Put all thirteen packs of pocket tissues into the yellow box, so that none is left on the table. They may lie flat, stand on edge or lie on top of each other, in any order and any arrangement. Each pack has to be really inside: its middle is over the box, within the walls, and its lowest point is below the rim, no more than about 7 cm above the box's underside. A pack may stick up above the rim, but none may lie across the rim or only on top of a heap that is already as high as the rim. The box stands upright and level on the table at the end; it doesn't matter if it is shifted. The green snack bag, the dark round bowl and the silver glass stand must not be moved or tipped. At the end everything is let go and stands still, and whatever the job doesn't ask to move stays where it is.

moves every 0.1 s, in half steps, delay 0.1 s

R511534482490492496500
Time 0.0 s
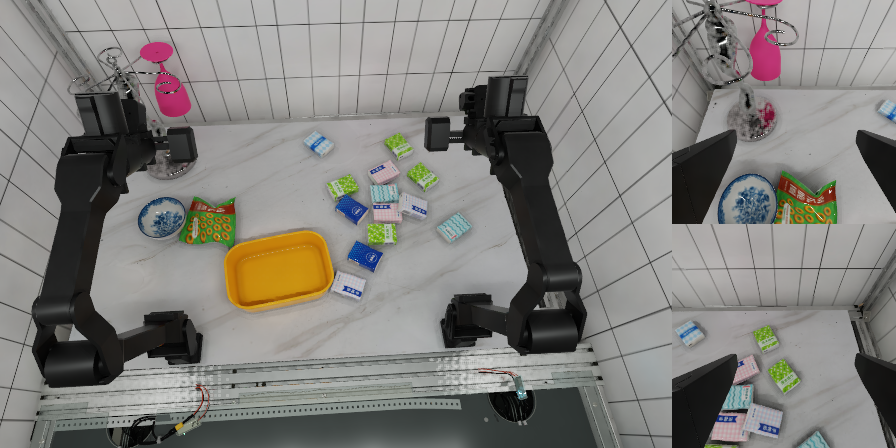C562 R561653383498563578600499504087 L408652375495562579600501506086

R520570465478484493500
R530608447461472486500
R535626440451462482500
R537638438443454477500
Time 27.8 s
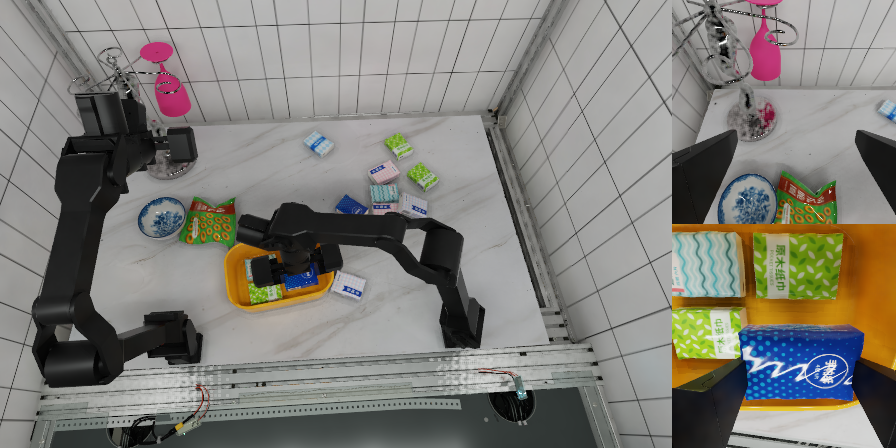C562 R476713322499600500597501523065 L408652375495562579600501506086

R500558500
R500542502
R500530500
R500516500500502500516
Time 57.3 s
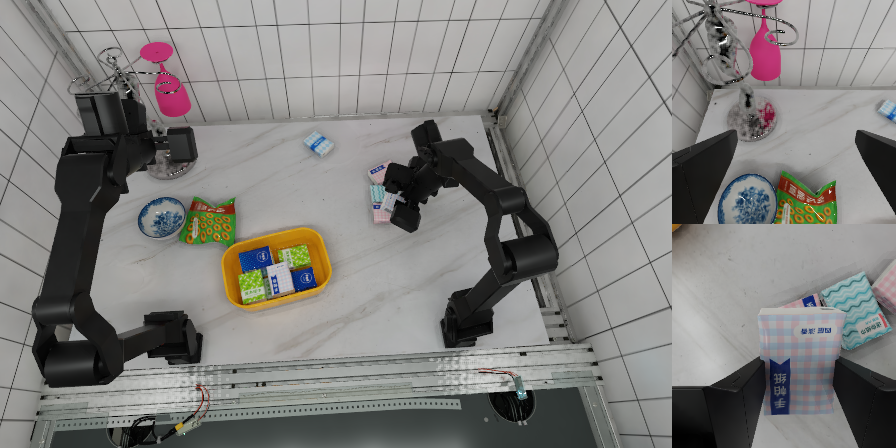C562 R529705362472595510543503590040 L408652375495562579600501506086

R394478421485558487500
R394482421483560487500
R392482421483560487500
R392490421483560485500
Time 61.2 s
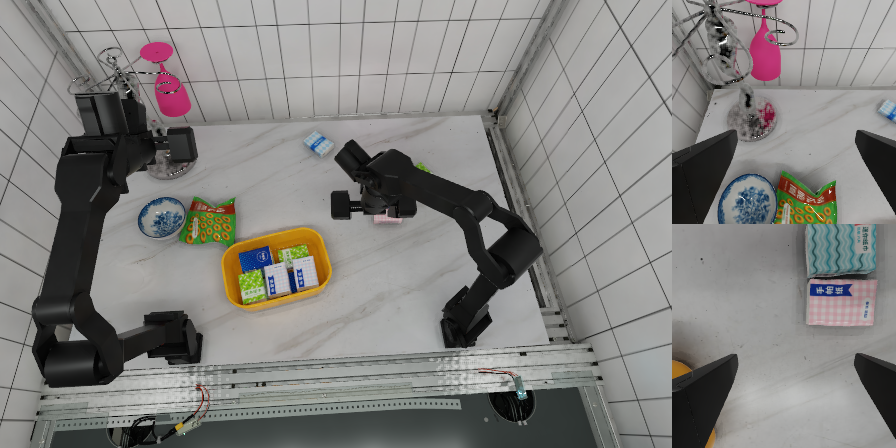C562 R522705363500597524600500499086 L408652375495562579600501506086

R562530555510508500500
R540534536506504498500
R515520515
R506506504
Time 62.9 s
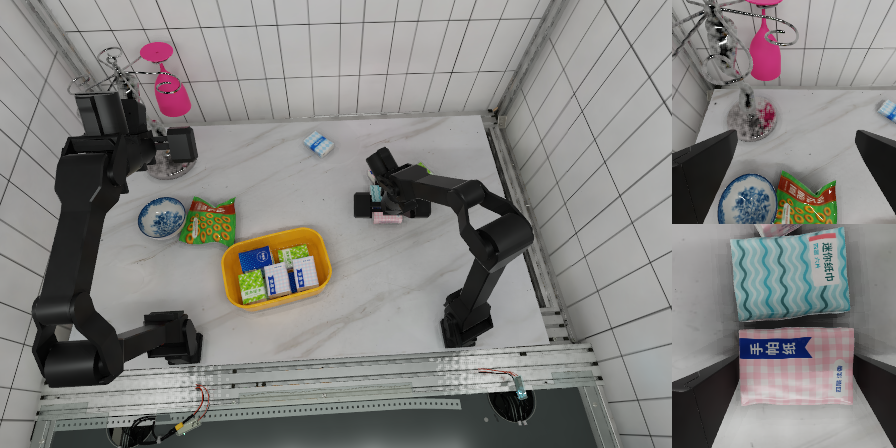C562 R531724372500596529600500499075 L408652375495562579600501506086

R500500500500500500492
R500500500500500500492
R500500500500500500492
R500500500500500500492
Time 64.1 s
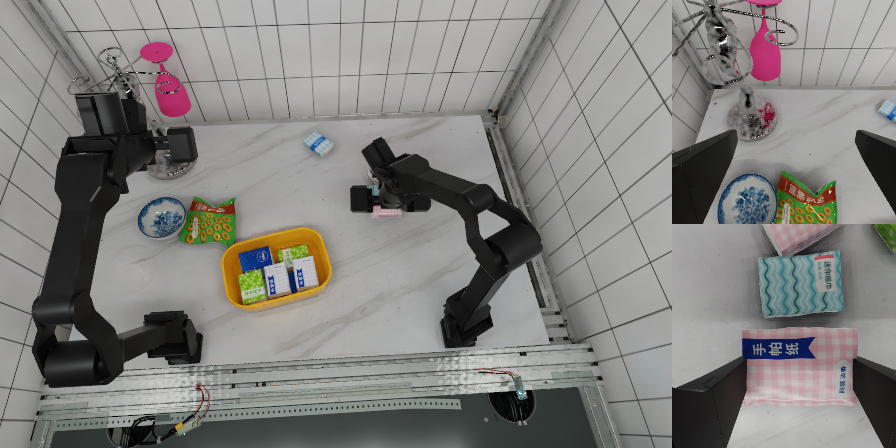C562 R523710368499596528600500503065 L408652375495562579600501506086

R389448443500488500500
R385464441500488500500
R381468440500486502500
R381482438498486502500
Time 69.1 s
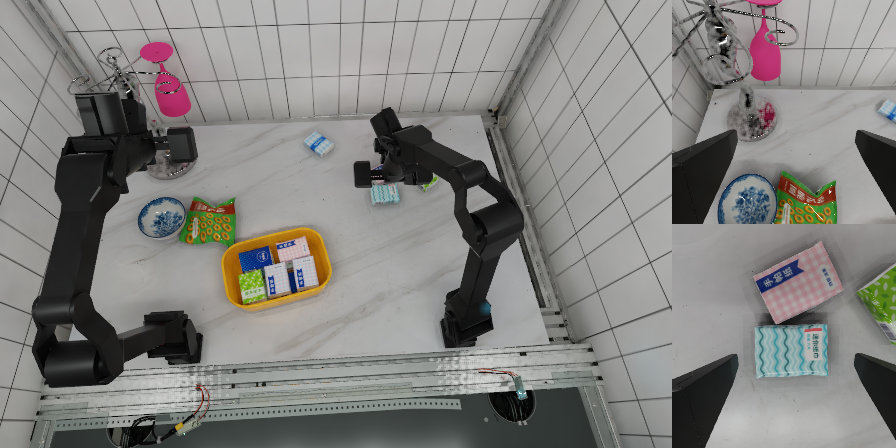C562 R530712387498596528600500506086 L408652375495562579600501506086

R498558502
R498556502500496500500
R498542502
R498530502
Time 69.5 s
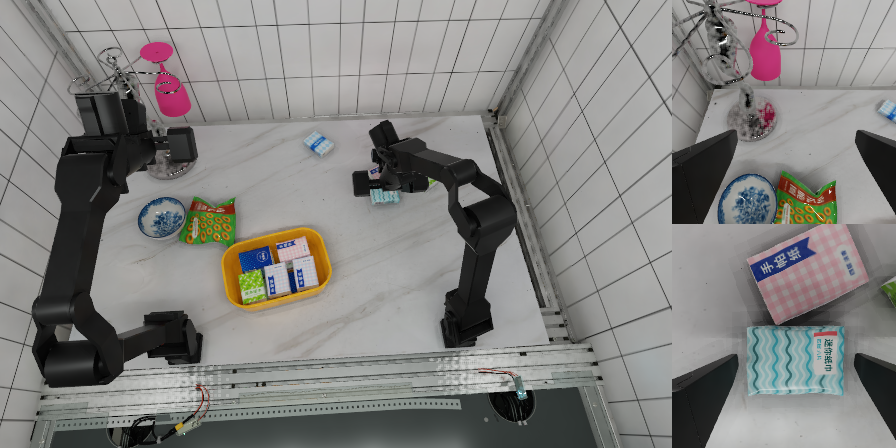C562 R530722387497596528600500509086 L408652375495562579600501506086

R500516500500500500495
R500508500500500500495
R500502500500500500492
R500502500500500500492
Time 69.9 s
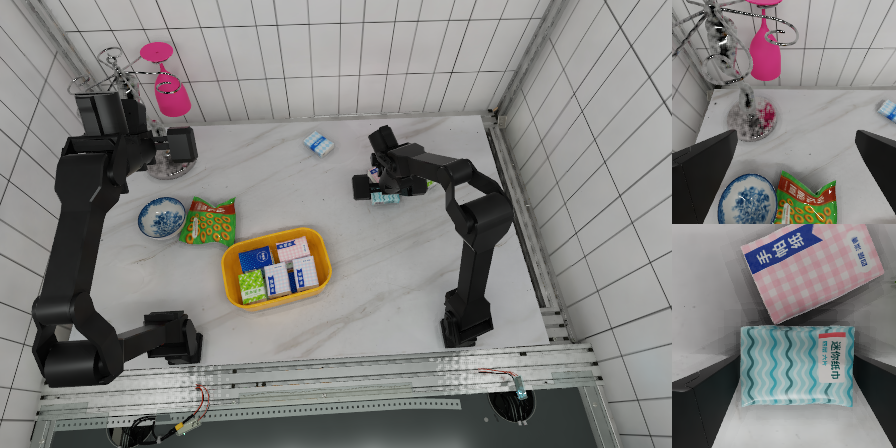C562 R530724387497596529600500509075 L408652375495562579600501506086

R500500500500500500492
R500500500500500500492
R500500500500500500492
R500502500500500500492
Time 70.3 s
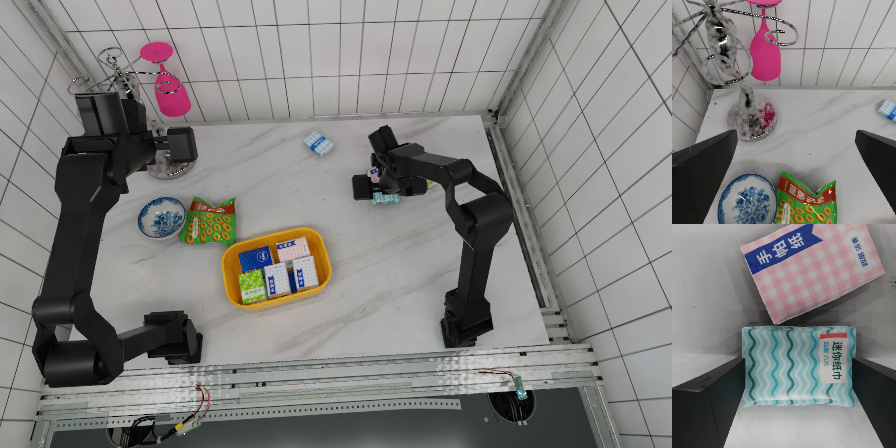C562 R530724387497596529600500509067 L408652375495562579600501506086

R500500500500500500492
R500502500500500500495
R500500502500500500506
hold
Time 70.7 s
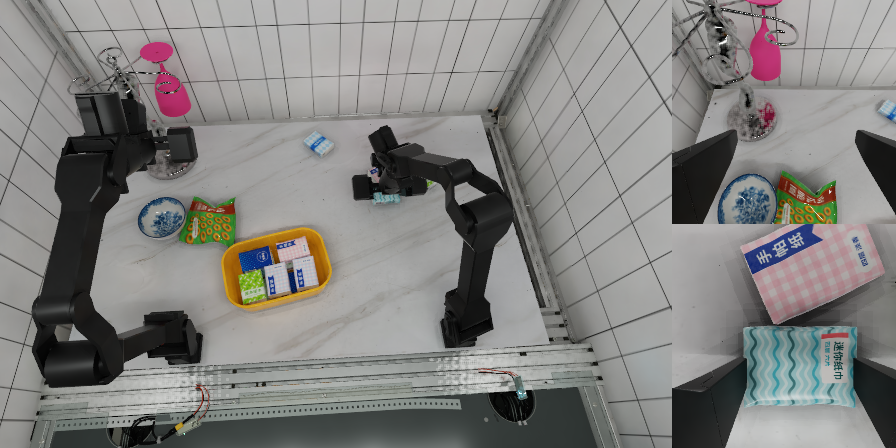C562 R530725387497596529600500509066 L408652375495562579600501506086

hold
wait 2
R498462496
R496426494
R459410468500496500500
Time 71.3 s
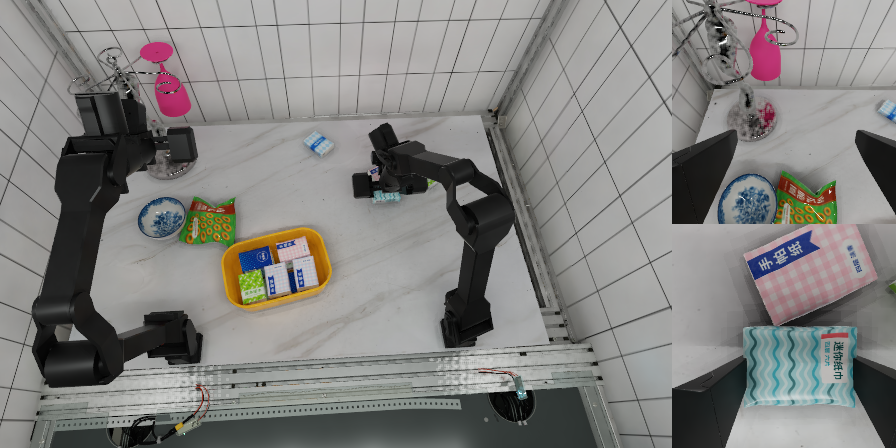C562 R530718386498596528600500509066 L408652375495562579600501506086

R425416440500494500500
R398438419500490500500
R392456413500490500500
R388470411500490500500
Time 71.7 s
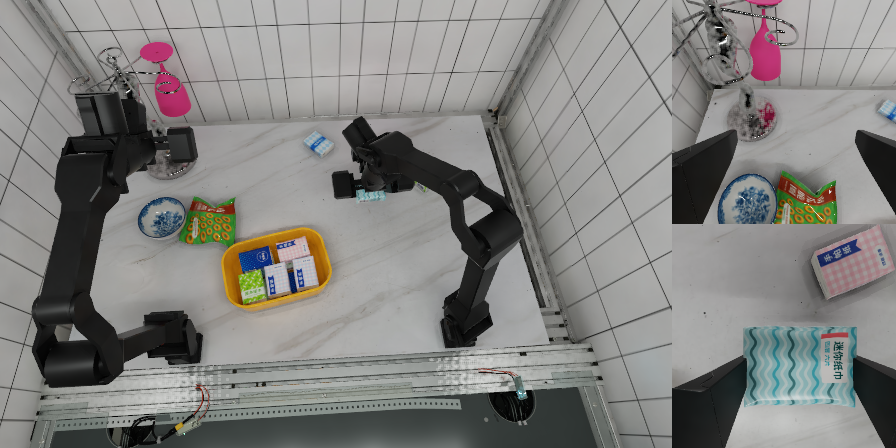C562 R511705373496596528599500516066 L408652375495562579600501506086

R386472413500490502500
R384480411498490502500
R384490411498490500500
R390502417500490500500
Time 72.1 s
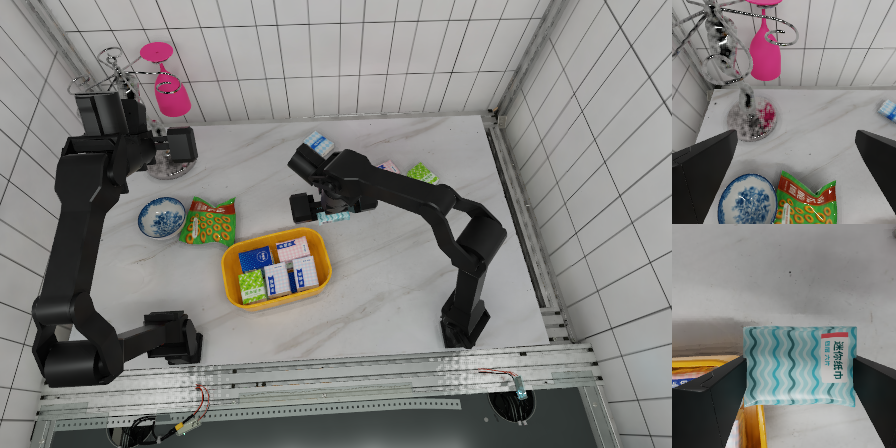C562 R488700355493596527597500523066 L408652375495562579600501506086

R397506423500492500500
R423508440
R444504457500496500500
R473502481
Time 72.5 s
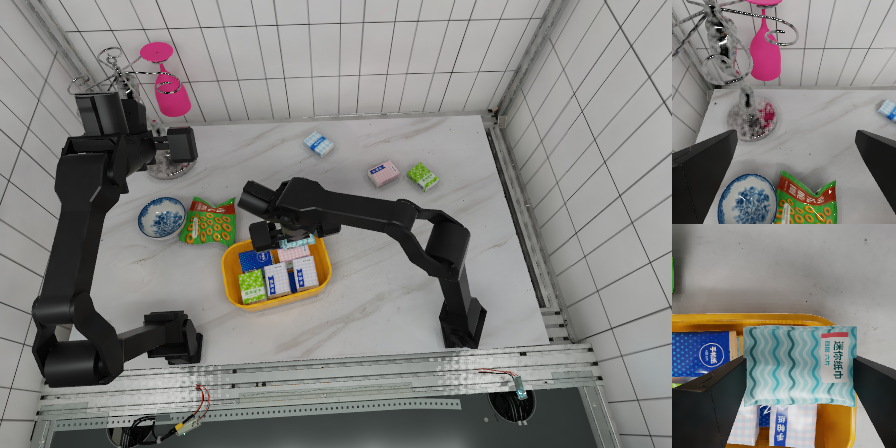C562 R471702343492596527596500527066 L408652375495562579600501506086

R490500494
hold
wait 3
R502524502
R502548502
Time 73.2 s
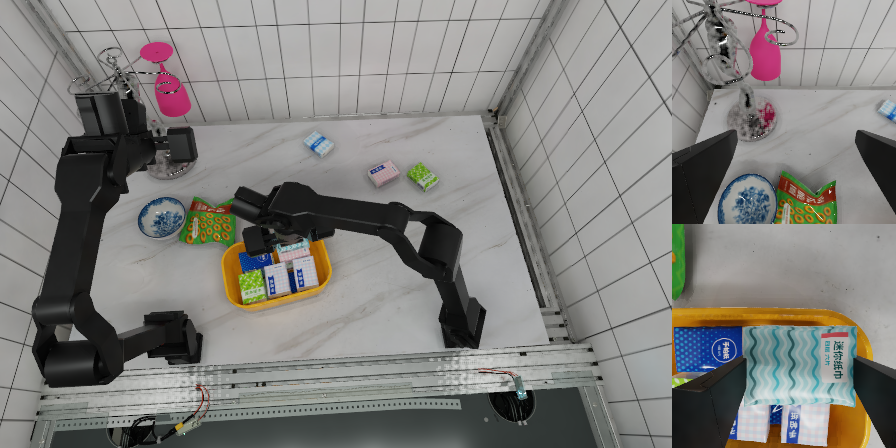C562 R470703342492596527596500527066 L408652375495562579600501506086

R500550502
R500538502
R500520500500502502515
R500508500500502500515
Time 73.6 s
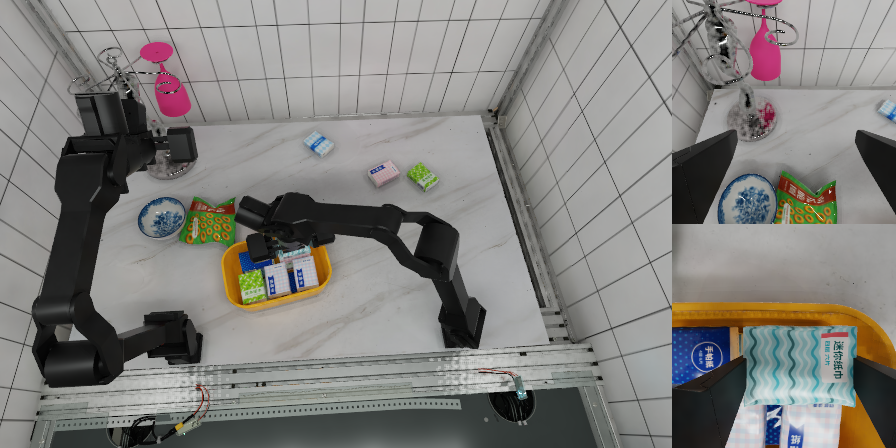C562 R471711342492596527596500527072 L408652375495562579600501506086

R500502500500500500509
hold
hold
hold
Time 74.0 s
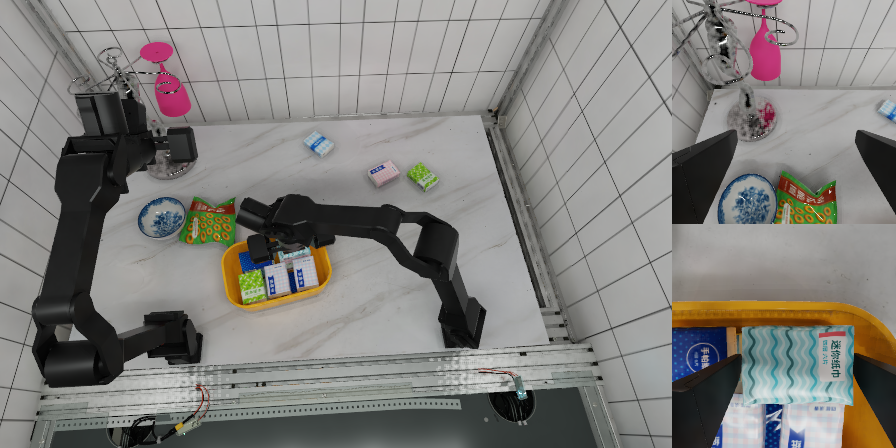C562 R471712342492596527596500527080 L408652375495562579600501506086

hold
R504466502
R510430504
R552438536500496500500
R597468565500490498500
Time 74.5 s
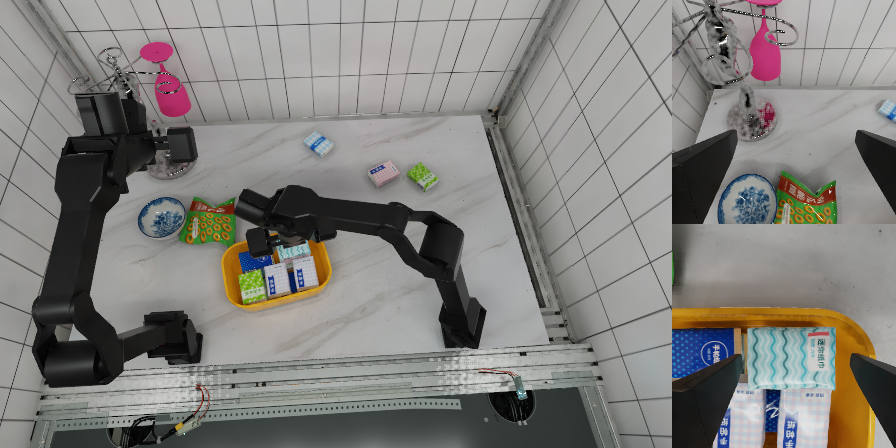C562 R474702344492596527596500527080 L408652375495562579600501506086

R620494582502486498500
R620502580502484500500
R618506580502482500500
R618506582502480498500
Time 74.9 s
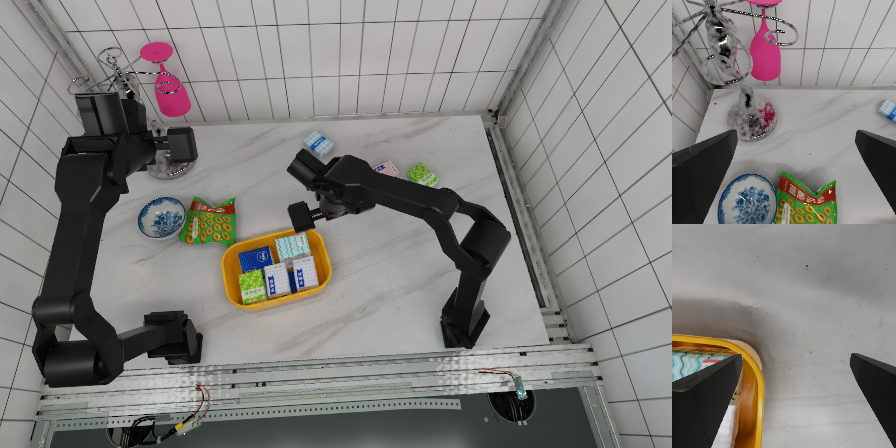C562 R499701361489596526593500537080 L408652375495562579600501506086

R618506580500478498500
R618506580500478498500
R618504580502478498500
R618504580502478498500
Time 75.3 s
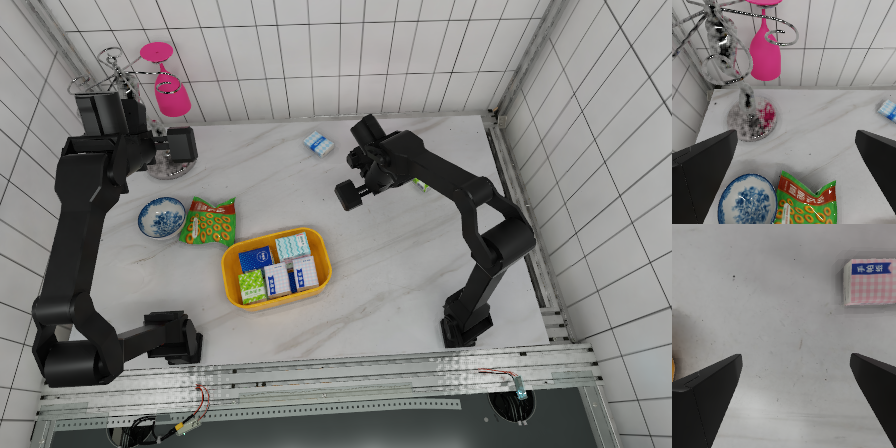C562 R523702377486596525586499551080 L408652375495562579600501506086

R618508582500480498500
R618508584500480498500
R611516575500484498500
R601524569500486498500
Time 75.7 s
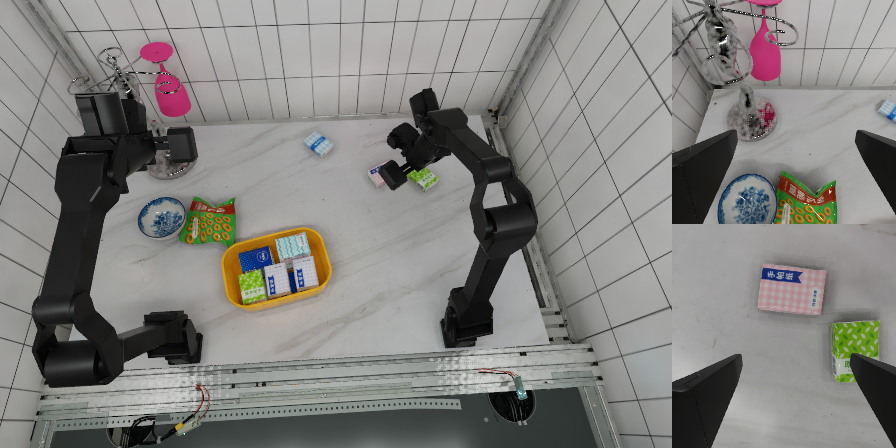C562 R546704393484596523579499562080 L408652375495562579600501506086

R570532549500490500500
R547536532500494500500
R519522515
R506506506
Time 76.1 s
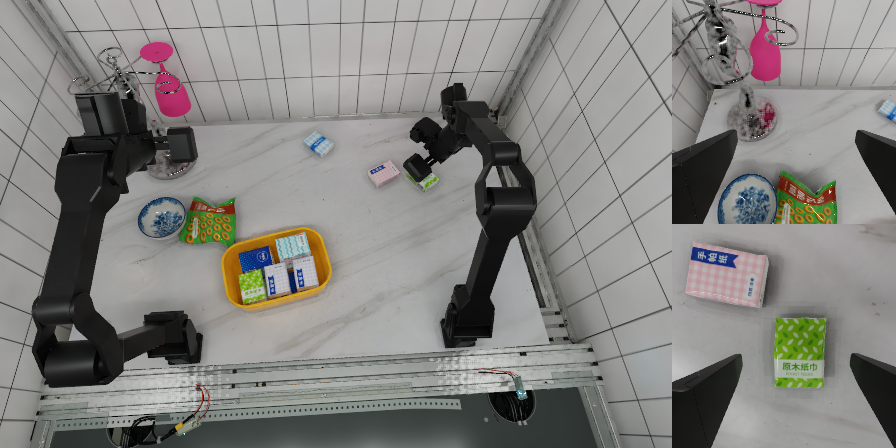C562 R557711400483596521576499565080 L408652375495562579600501506086

hold
hold
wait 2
R504522500
R504544502502502500500
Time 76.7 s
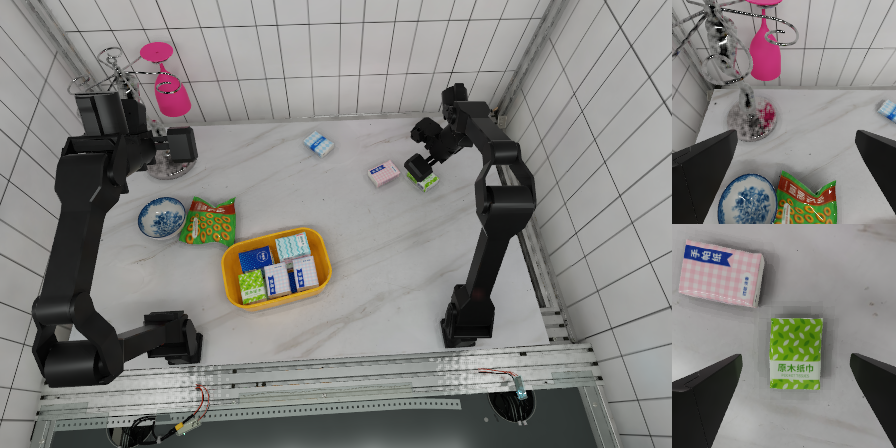C562 R557711400482596522576499565080 L408652375495562579600501506086

R504558500
R504556502500504500500
R500542502500502500495
R500530502500502500495
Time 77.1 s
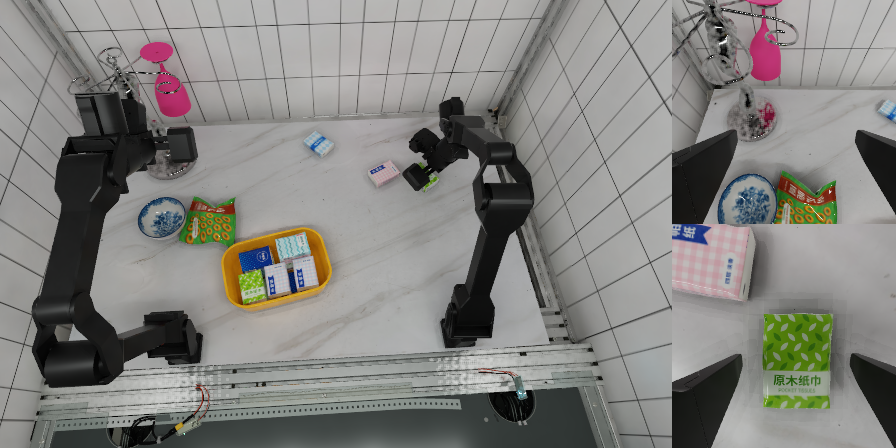C562 R557722400483596523577499564077 L408652375495562579600501506086

R500516502500500500492
R500510500498500500492
R500504500500500500492
R500500500500500500492
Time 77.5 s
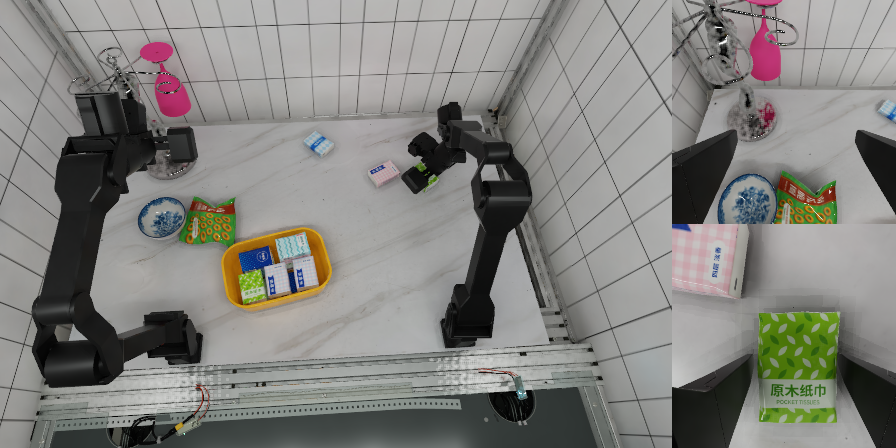C562 R557724400483596522577499564064 L408652375495562579600501506086

R500500500500500500492
R500500500500500500492
R500500500500500500492
R500502500500500500492
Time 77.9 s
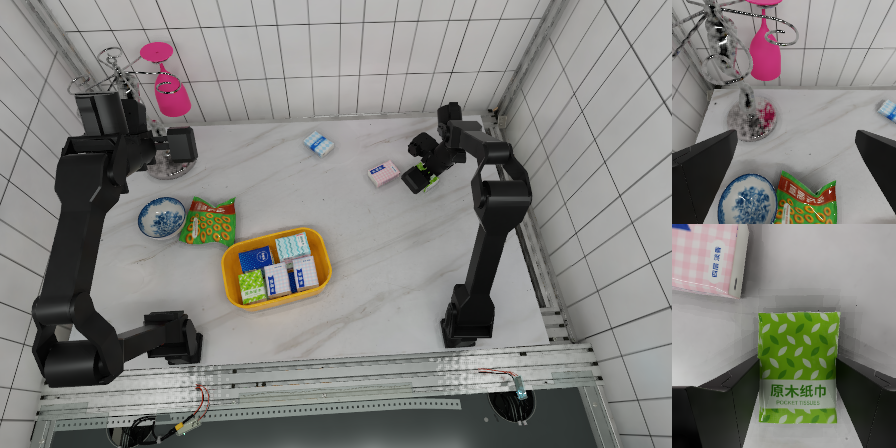C562 R557724400483596522577499564046 L408652375495562579600501506086

R500500498500500500492
R500500500500500500495
R500500500500500500492
R500500500500500500495
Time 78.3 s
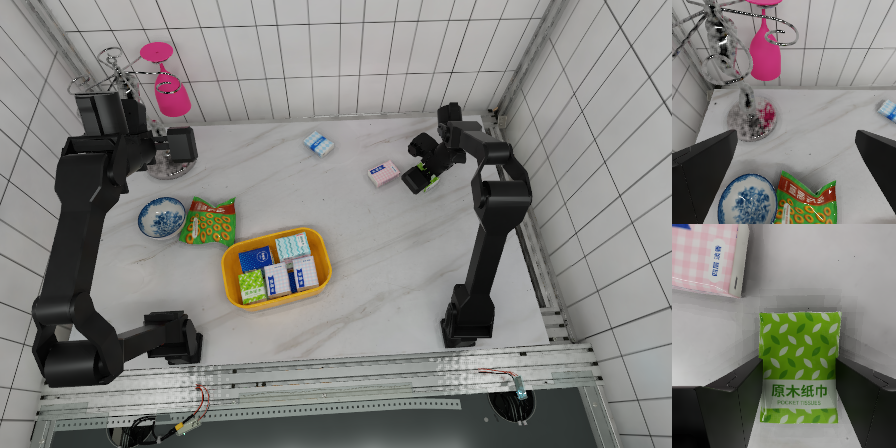C562 R557724400483596522577499564044 L408652375495562579600501506086

R500500500500500500495
R500500500500500500506
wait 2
R498462498
R494426494
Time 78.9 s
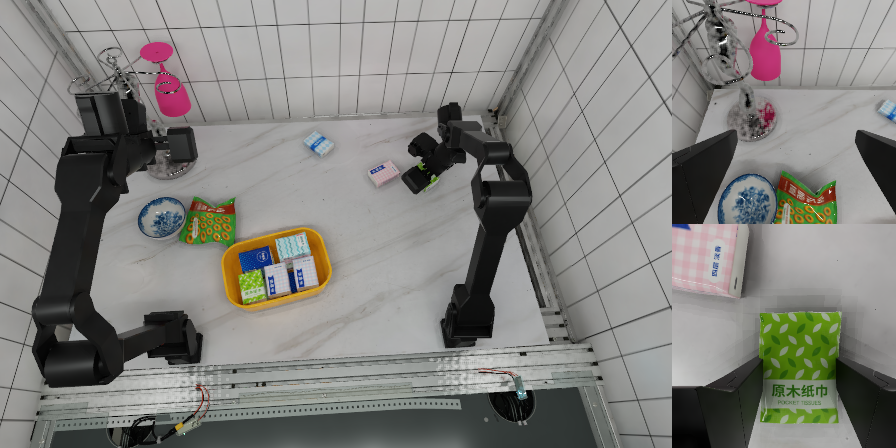C562 R557723401483596523577499564044 L408652375495562579600501506086

R460414458500504500500
R425428424500510500500
R402456403500514502500
R399472399500516502500
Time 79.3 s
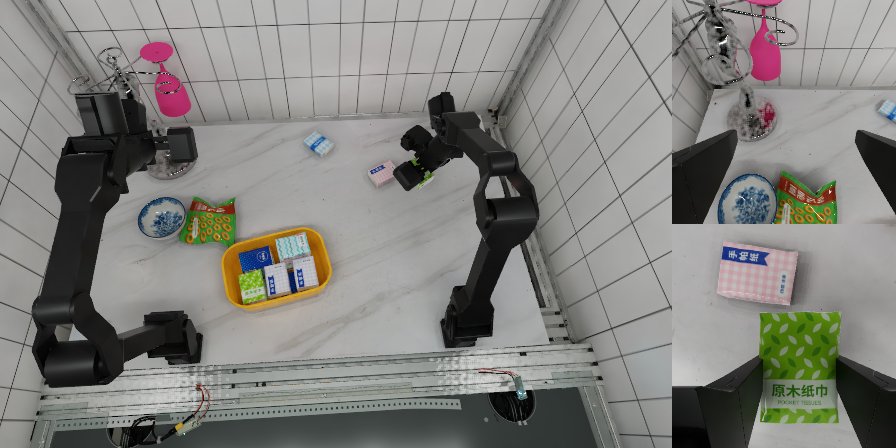C562 R545707388484596524580499560044 L408652375495562579600501506086

R397482395498518502500
R395480395498520502500
R397480397500520502500
R395480397500520502500
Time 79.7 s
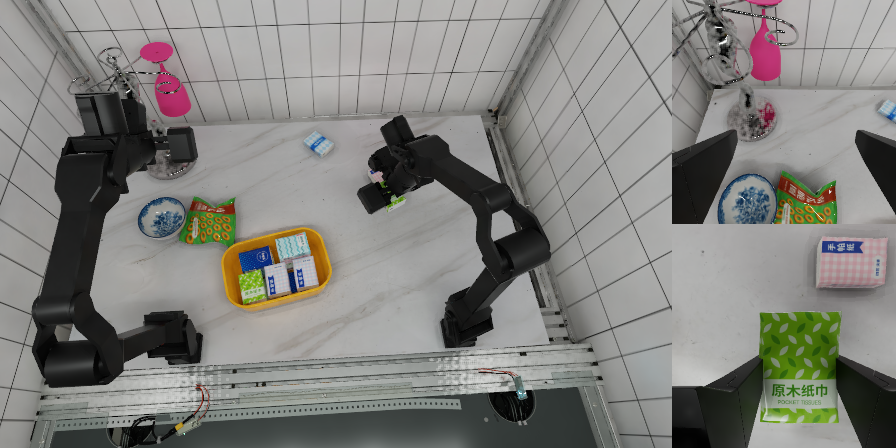C562 R524703368486596525587500549044 L408652375495562579600501506086

R397480397498520502500
R397482397498520502500
R397490397498520502500
R397496397498518502500
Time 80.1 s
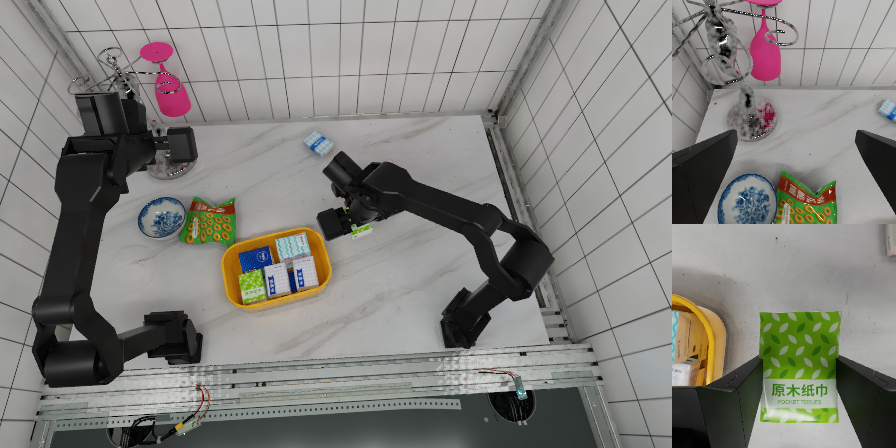C562 R502699347489596527593500537044 L408652375495562579600501506086

R400504401498516502500
R406506410500514502500
R429506431500510500500
R448504452500506500500
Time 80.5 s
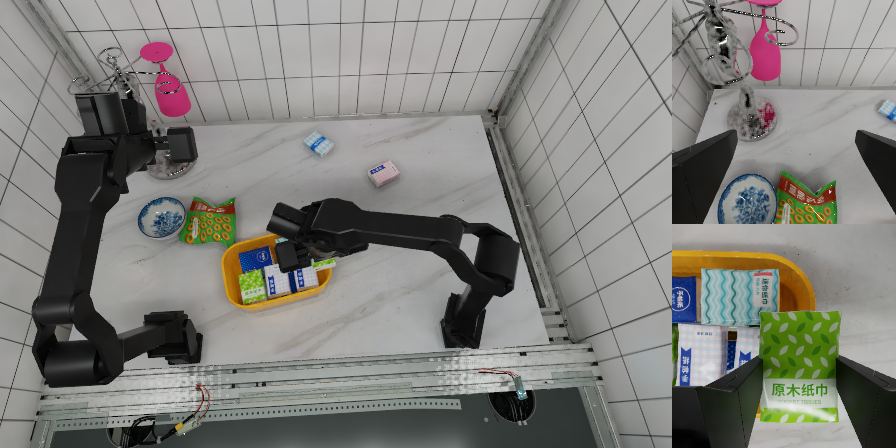C562 R484701329491596527596501528044 L408652375495562579600501506086

R477502479
R492500492
hold
hold
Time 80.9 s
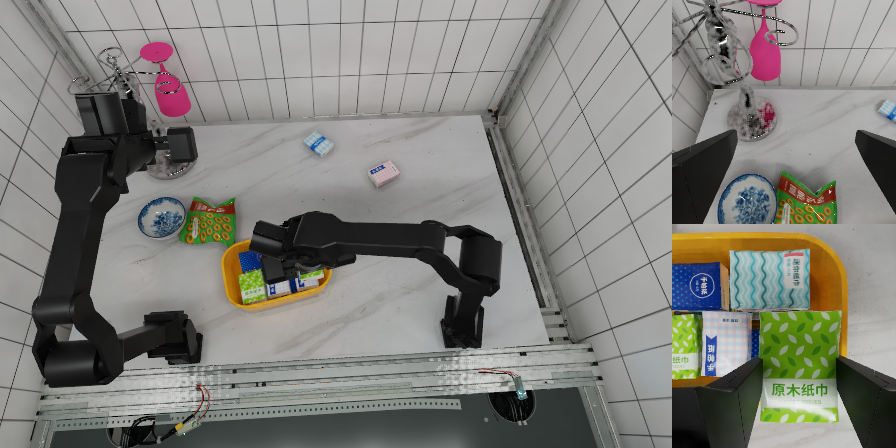C562 R481701327492596527596501527044 L408652375495562579600501506086

hold
R498518502
R498534502
R498542500
R498540500
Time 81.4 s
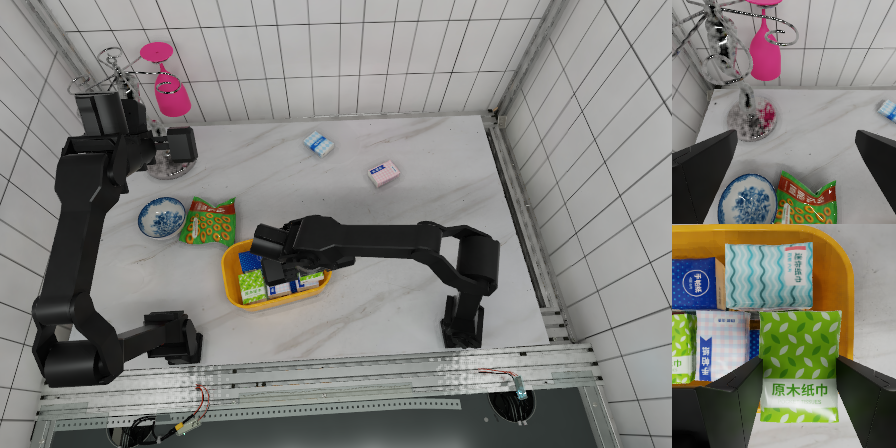C562 R480706327492596527596501527044 L408652375495562579600501506086

R500532500
R502524502
R500514500500498500515
R500508500500500500515
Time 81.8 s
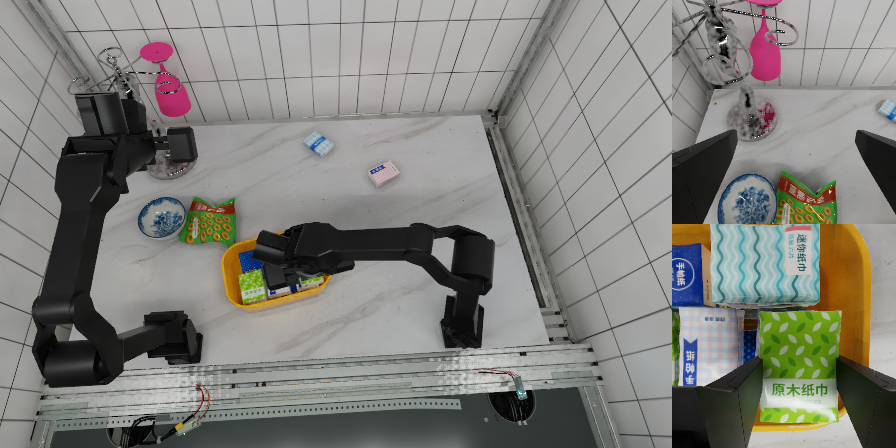C562 R480711327492596528596501527049 L408652375495562579600501506086

R500504500498500500509
hold
hold
hold
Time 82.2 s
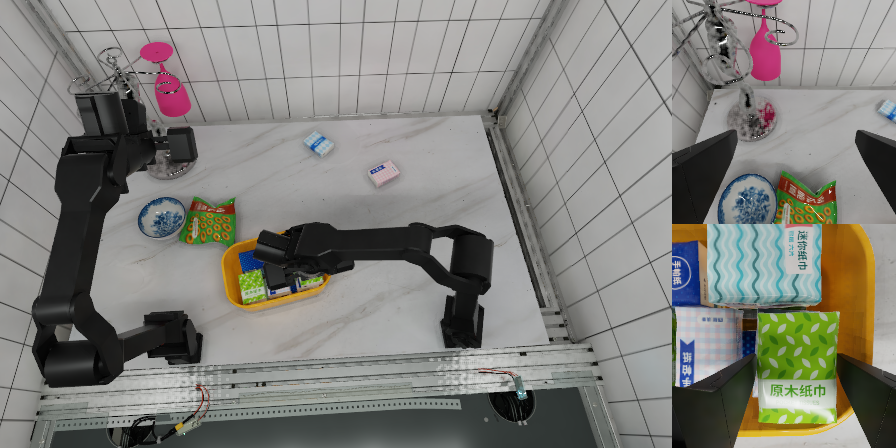C562 R480711327492596527596501527058 L408652375495562579600501506086

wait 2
R506464504
R510428508
R537438556502496500529
R567468599504494500529
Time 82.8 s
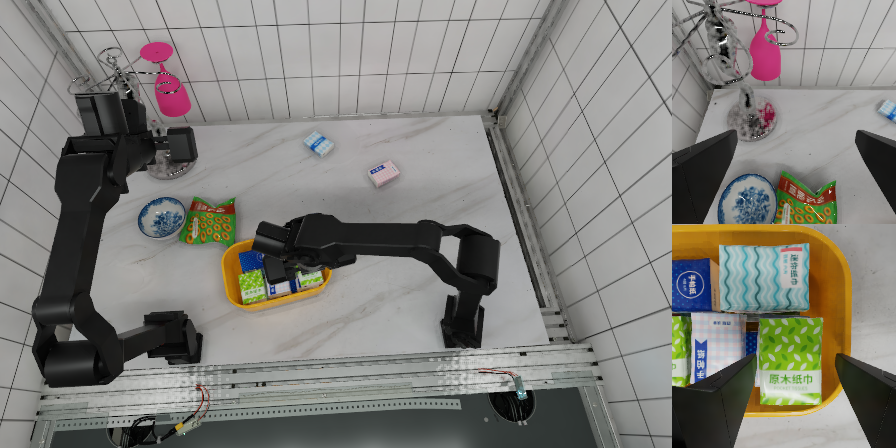C562 R483702330491596527596501528071 L408652375495562579600501506086

R582494624506492498515
R580500624506490500500
R580504624504488500500
R580502624504488500500
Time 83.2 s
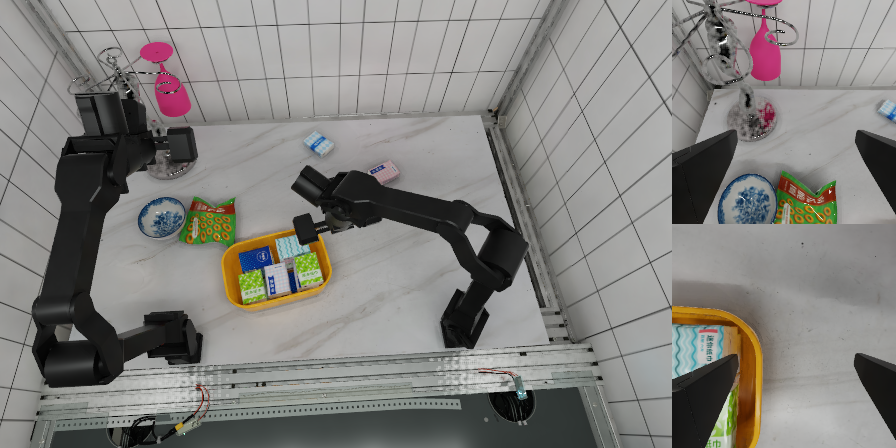C562 R500701356490595529594500534086 L408652375495562579600501506086

R580502624504488500500
R578502624506488500500
R578504626506488500500
R578506624504488500500
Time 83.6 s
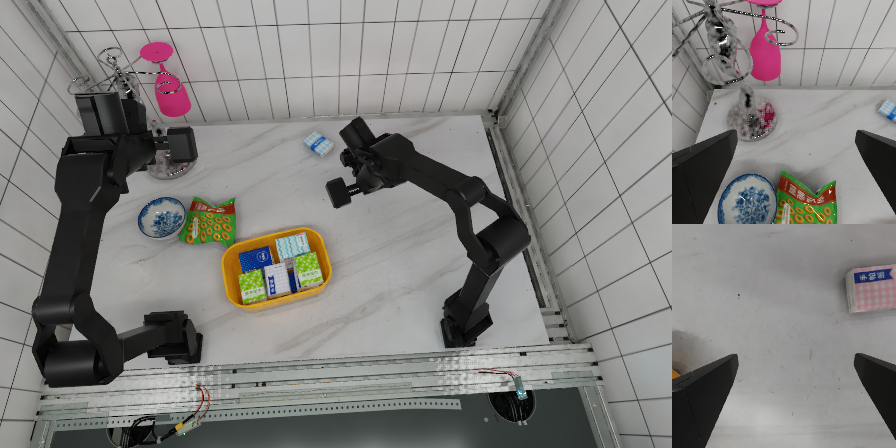C562 R516702381487594531591499541086 L408652375495562579600501506086

R575516616504490500500
R569524607504490500500
R546530576502494500500
R532532552
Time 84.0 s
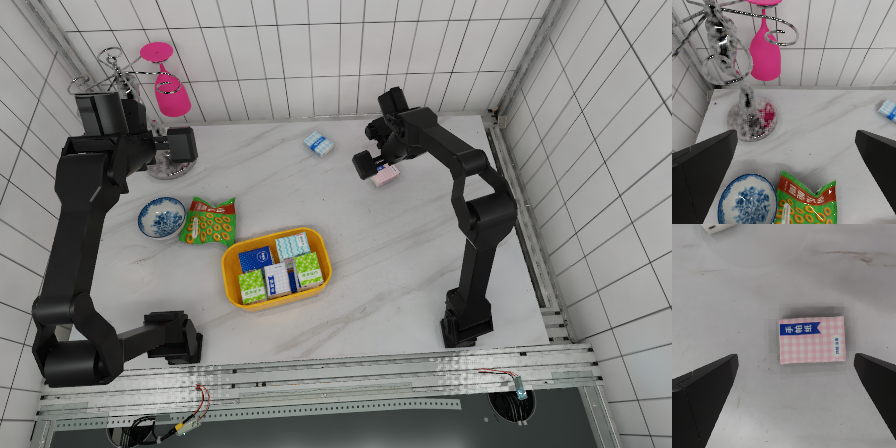C562 R530707401485594531588499547086 L408652375495562579600501506086

R511520523
R504506508
hold
hold
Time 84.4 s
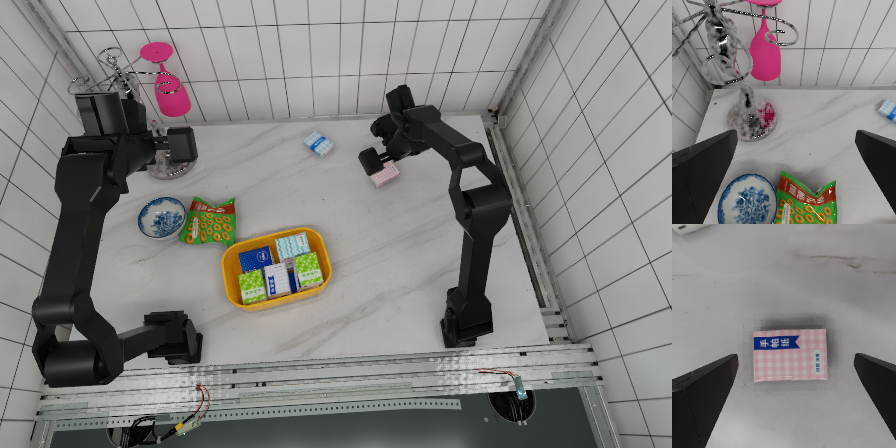C562 R531710404485594531589499547086 L408652375495562579600501506086

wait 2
R498522500500498500500
R498544500500496500500
R498556502
R498554502
R498542502
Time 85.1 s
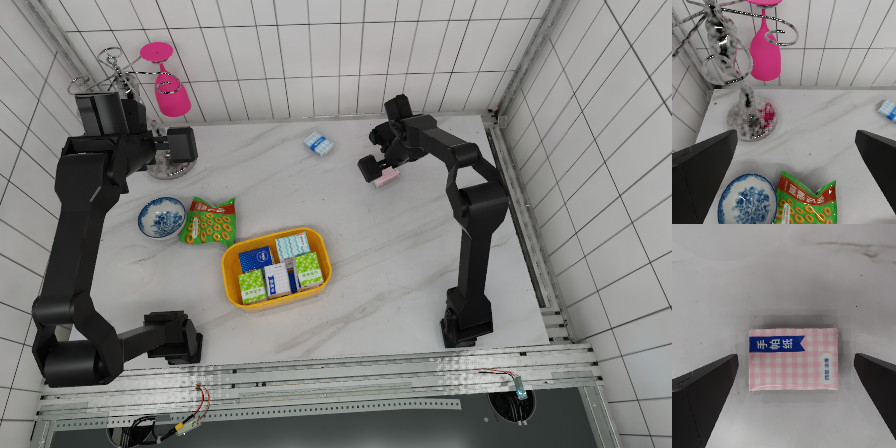C562 R531719404484594531588499548086 L408652375495562579600501506086

R498530502
R500516502500498500495
R500508502500498500495
R500502500500500500492
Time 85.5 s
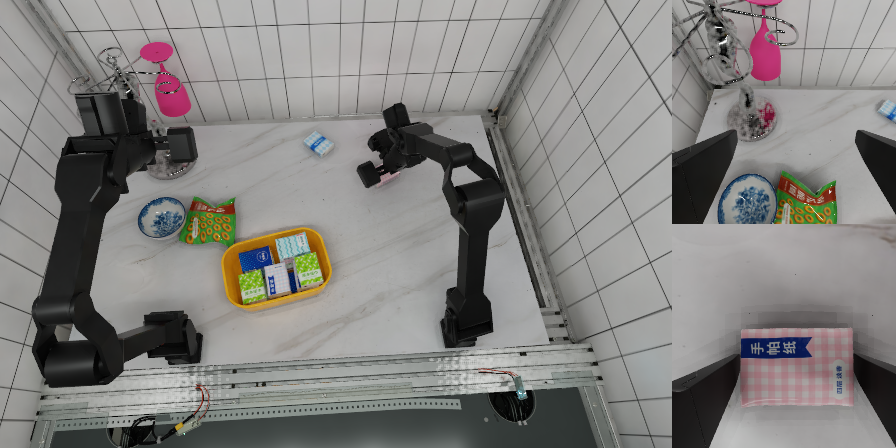C562 R530724404484594531587499549079 L408652375495562579600501506086

R500500500500500500492
R500500500500500500492
R500500500500500500492
R500500500500500500495
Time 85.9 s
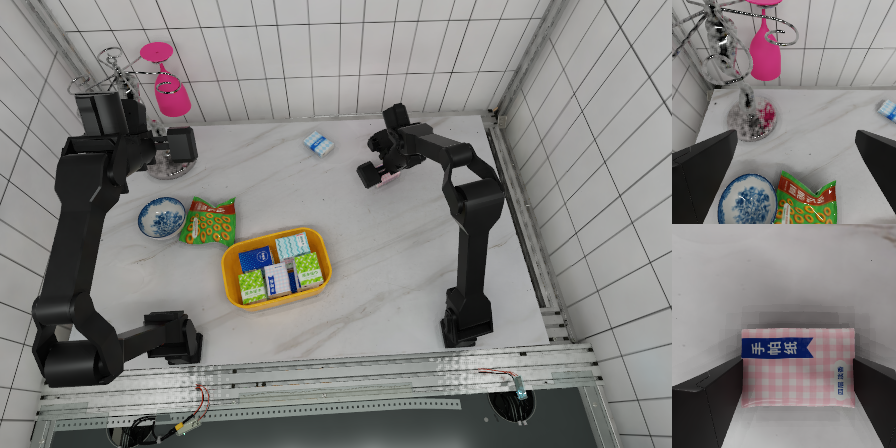C562 R530724404484594531587499549067 L408652375495562579600501506086

R500500500500500500492
R500500500500500500495
R502500500500500500495
R502500500500500500506
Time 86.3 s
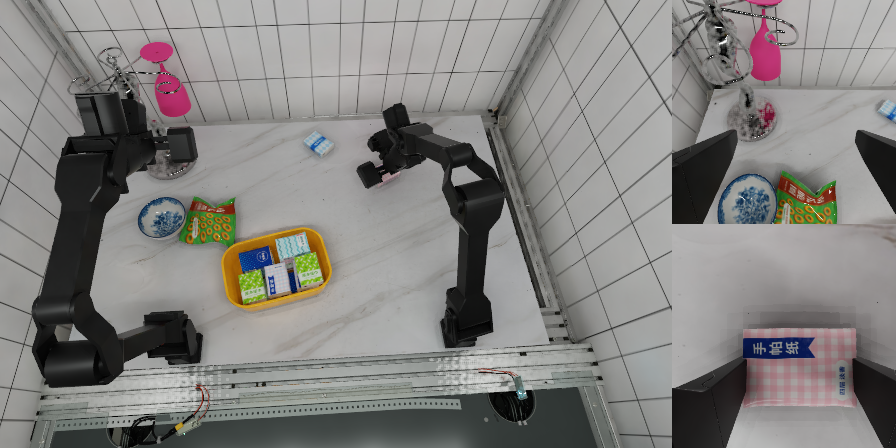C562 R531724404484594531587499549065 L408652375495562579600501506086

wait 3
R496464494
R490426490
R454416462502502500500
R417428432500506502500
R394450411500508502500
